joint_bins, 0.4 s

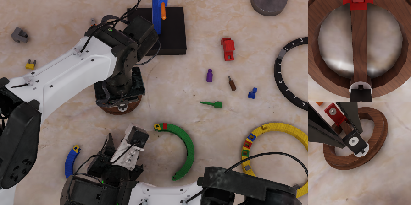R joints 78 123 67 -4 58 88, 232 83 44, 88 7 -46, -18 -86 -48, 34. L joints -36 121 94 -63 -1 -49, 328 73 57, 2 2 -100, 24 -97 -1, 19. Camera -6 -1 845, 39 0 -92, 0 -100 0

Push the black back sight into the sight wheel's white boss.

128 128 128 128 128 128 92 128 128 127 128 128 128 16
